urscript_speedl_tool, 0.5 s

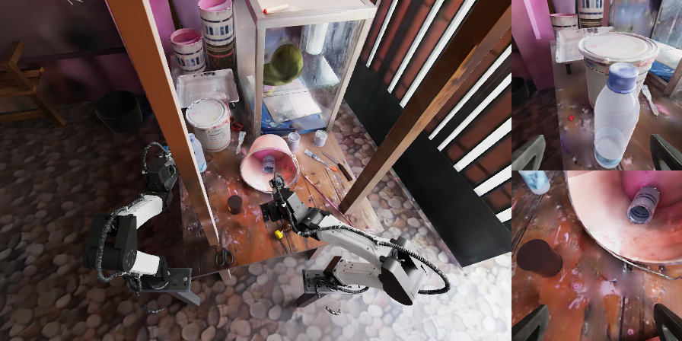R 80 842 425, -35 66 66, 91 6 42, 94. L -279 786 603, 14 22 97, 99 -2 -14, 93. Camera 973, 1 83 56, 100 -2 0

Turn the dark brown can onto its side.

speedl(in_tool([-0.048, -0.072, 0.059, 0.16, 0.19, -0.14]), a=5) # right
rq_move(0) # right
speedl(in_tool([0.028, -0.021, -0.060, 0.04, -0.31, -0.03]), a=5) # left
rq_move(1) # left
